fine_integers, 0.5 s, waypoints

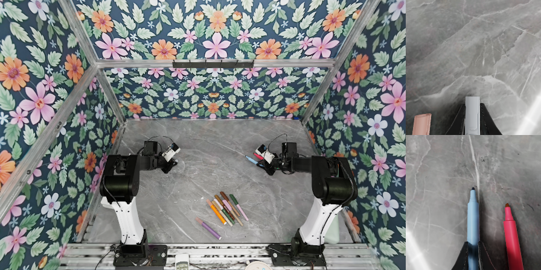R 412 -236 21, 44 56 -70, 77 -64 -2, 14. L 428 217 14, 44 -53 -73, -75 -66 2, 14. Camera -113 57 903, 64 1 -77, 0 -100 -1
41217,-23569,2096,-23720,-11065,-9739,1402,42779,21678,1377,24198,-10924,9513,1441

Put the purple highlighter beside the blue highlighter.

41217,-23569,3296,-23842,-10999,-9652,4178,42979,21678,2577,24046,-10893,9593,4222
